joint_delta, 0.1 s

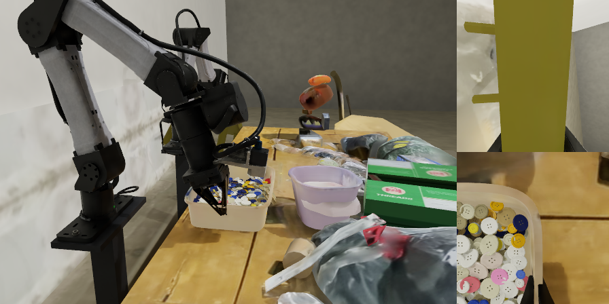R joints -6 73 39 -38 -1 -5, 255 -334 385, 32 -1 -95, -2 -100 0, 2. L joints 76 102 40 30 -23 -86, 44 750 397, -19 86 -48, 20 51 83, 46. Camera 358 -947 668, -14 95 -27, 99 14 0

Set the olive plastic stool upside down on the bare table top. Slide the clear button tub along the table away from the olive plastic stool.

R413510508493468408498 L477429512472450536455
